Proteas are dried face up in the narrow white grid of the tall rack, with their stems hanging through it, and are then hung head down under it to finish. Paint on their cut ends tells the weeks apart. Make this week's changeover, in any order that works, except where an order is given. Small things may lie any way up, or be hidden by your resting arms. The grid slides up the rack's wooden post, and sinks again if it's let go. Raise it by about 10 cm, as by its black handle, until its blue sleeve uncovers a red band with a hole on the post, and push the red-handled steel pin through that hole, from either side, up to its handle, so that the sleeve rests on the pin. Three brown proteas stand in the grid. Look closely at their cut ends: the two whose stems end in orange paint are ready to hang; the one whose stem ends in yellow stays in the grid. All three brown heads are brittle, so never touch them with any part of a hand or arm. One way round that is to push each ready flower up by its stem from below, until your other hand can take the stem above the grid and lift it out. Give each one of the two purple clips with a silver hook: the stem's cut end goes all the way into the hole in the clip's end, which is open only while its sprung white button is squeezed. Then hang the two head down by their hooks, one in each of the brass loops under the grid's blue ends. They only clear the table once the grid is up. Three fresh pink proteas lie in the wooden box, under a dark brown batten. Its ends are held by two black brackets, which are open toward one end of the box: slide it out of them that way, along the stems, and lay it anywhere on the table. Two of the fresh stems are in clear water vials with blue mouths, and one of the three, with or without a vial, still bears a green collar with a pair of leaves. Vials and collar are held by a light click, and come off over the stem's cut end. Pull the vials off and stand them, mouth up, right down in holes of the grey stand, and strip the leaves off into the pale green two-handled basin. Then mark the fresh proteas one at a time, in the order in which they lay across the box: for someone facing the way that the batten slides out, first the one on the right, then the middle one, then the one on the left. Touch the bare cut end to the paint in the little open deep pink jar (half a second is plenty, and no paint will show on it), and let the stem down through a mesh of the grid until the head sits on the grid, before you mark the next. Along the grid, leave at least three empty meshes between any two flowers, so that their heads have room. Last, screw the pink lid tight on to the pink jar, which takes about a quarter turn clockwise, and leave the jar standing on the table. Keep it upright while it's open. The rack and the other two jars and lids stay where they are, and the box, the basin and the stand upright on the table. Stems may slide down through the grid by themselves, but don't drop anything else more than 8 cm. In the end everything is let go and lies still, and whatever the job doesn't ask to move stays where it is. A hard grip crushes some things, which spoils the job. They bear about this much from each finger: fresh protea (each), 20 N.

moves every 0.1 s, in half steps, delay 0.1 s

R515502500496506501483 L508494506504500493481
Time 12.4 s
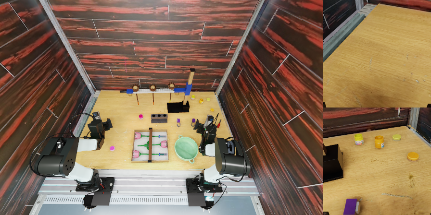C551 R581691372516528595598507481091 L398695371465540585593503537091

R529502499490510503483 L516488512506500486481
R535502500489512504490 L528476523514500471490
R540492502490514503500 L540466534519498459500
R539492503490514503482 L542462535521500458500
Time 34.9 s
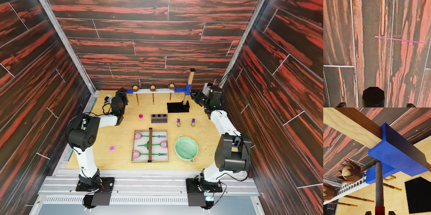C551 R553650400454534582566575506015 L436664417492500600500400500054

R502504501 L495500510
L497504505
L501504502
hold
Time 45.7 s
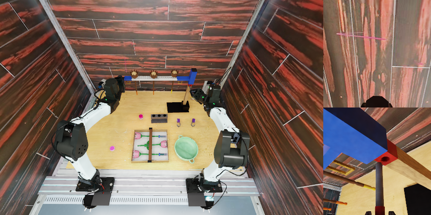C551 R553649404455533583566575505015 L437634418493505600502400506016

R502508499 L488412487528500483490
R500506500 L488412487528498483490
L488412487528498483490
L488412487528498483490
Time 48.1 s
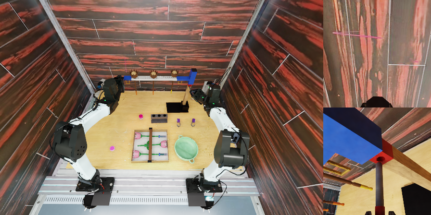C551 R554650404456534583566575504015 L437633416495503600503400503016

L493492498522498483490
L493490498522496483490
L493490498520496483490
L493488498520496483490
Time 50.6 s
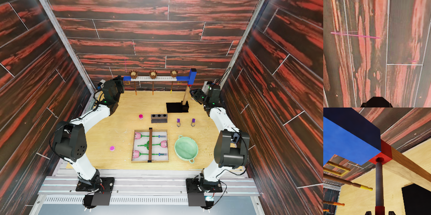C551 R554650404456534583566575504015 L436633416496500600502400500016

L491548517506494492490
L491548517506494492490
L493544517504494493490
L496540516504494493490
L496538514504494493490
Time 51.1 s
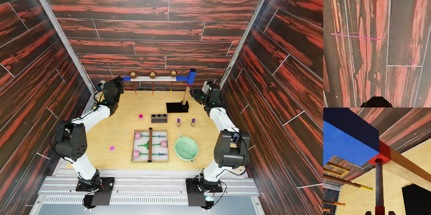C551 R554650404456534583566575504015 L436634417495499600501400499016

L496540514502494493490
R500500506 L496540514502494493490
R499498511 L496540514502494493490
R499498511 L496538514502494493490
R500500513 L496540514502494493490
R500500513 L496540514502494493490
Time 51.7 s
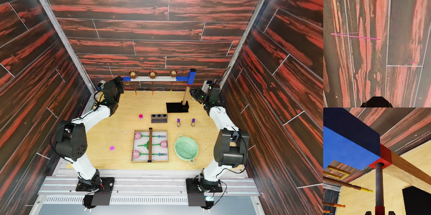C551 R553650406456534583566575504015 L436634417495499600501400499016

R498500515 L496540514502494493490
R498500515 L496540514502494493490
R498500515 L496540514502494493490
R498500513 L497536511502496493490
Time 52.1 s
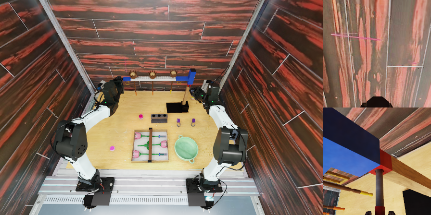C551 R553650408455534583566575505015 L435636417494498600500400498016

R500498515 L502528508
R505498517 L503516503
R507498517 L507510502
R508498519 L506510500
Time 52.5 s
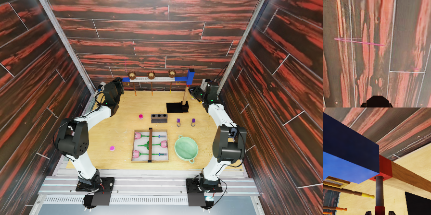C551 R552650410454535582566575505015 L434638418493497600498400497016

R508498519 L506512500
R507498517 L506512500
R507498517 L506512500
R508498519 L506510500
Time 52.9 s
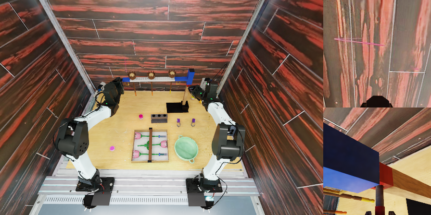C551 R552650412454535582566575505015 L434638418493497600498400497016

R508498519 L506512500
R508498519 L506510500
R508498519 L506510500
R507498517 L506512500
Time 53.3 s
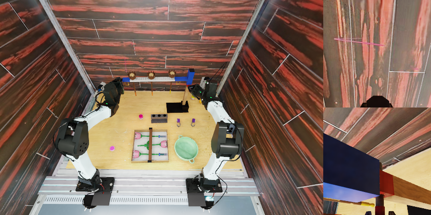C551 R552650415454535582566575505015 L434638418493497600498400497016

R508498519 L506512500
R508498519 L506510500
R509498514 L506510500
R509498510 L506510500
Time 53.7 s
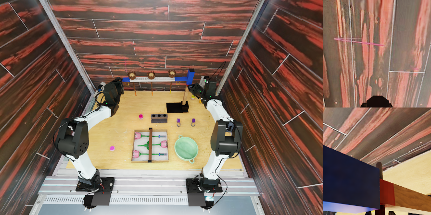C551 R551650417454535582566575505015 L434638418493497600498400497016

R508498506 L506510500
R508496506 L506512500
R508496506 L506512500
R508498506 L506510500
R508496506 L507512502
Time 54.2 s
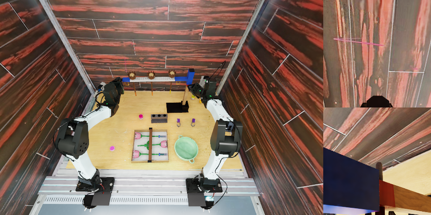C551 R551650417454535582566575505015 L434638418492496600498400496016

R510498505 L507512502
R508498506 L506510500
R508498506 L506512500
R508498506 L504512501
R508498506 L506512500
R508498506 L507512502
R508496506 L507512502
R508498506 L507512502
R500500500500500500490 L507512502
L504512501
L506512500
L504510501
L504510501
L504510501
L506510500
L506512500
L504512501
L504510501
L506510500
L504510501
L504510501
L504510501
L504512501
L504510501
L504510501
L504510501
L504510501
L504510501
R499500498500500500515 L505520503494500502490
R499500498500500500515 L505530503489500504490
R499500496500500500513 L505540503485500505490
R497492497 L505550503481500506490
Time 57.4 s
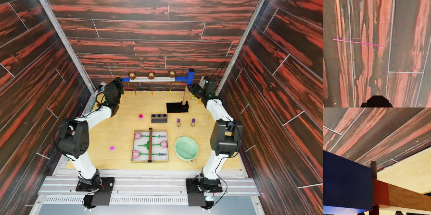C551 R552652417455537582566575502028 L434638418492496600498400496016

R497490497 L505560503476500510490
R497490497 L503570503472500511490
R498488494 L503572503472502511490
R500488494 L505574503470502511490
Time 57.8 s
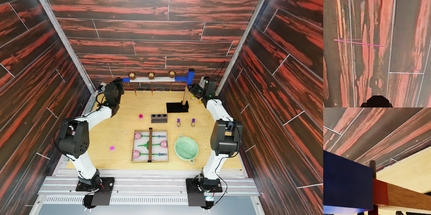C551 R552652417455537581566575502028 L434638418491496600498400496016

R501488470 L505572503470502511514
R500490446 L505572503472502511500
R501488420 L505572503471504513518
R502486403 L506572505470506524507
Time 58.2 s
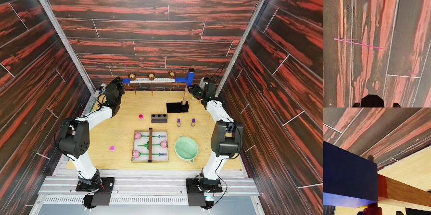C551 R552653412455536582566575503029 L433639418488496599488401495032

R478482421511494496500 L505568503470508530522
R453482441521492494500 L507570502467508535518
R427484468529488491500 L507576504464508538510
R411486483534486488500 L507586504460508539500
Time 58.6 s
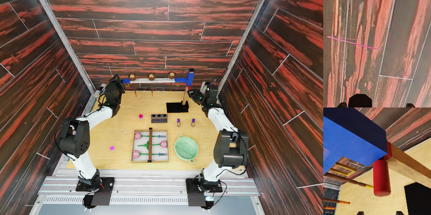C551 R547652403454533583567574508029 L433636418488492599485402490053

R426480491532490488500 L514580483462508539500
R448478495531494491500 L516572464466510538500
R457484496529496491500 L519562432470510538500
R451492498528494489500 L514544410474508537500
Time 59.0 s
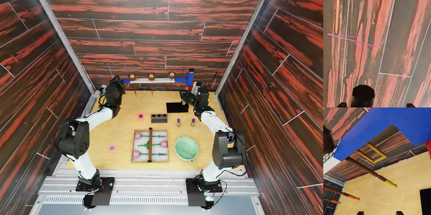C551 R536650403451523584569570521029 L435637414490492599484402490053

R436502496529492487500 L510538422477506547476
R430508498529492487500 L510540443479504555476
R422520499531492486500 L509560474473504563487
R415520501535492485500 L513582494467502569500
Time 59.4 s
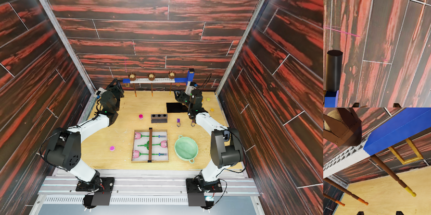C551 R525650403448514585571563533029 L436629402490482598484403480030

R398522502543490483500 L516586504467502577500
R387522501549488481500 L521582506470502587500
R377528502556488479500 L519584509470502587500
R373528501560488477500 L519588513469504583500
